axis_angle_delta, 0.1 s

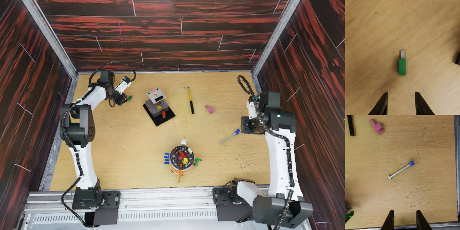R 237 -339 228, 37 -2 -93, -7 -100 0, 27. L 519 233 51, 40 -27 -87, -61 -79 -4, 37. Camera -108 -8 936, 50 -3 -86, -3 -100 1

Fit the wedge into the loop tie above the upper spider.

right position: 0.0 0.0 0.1; rotation: -0.17 -0.94 0.30 0.2; gripper: 2.8
left position: 0.9 -0.8 -1.2; rotation: -0.99 -0.15 -0.02 1.5; gripper: 3.8
